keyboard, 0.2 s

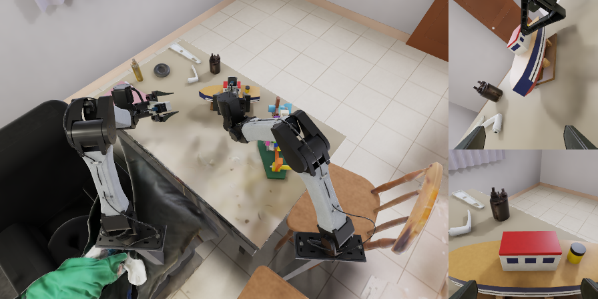R 24 745 709, 2 26 97, 100 0 -2, 91. L -199 757 679, 87 20 46, 19 72 -67, 69. Camera 857, 0 85 53, 100 1 0

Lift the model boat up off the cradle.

R> d1 f2 w7
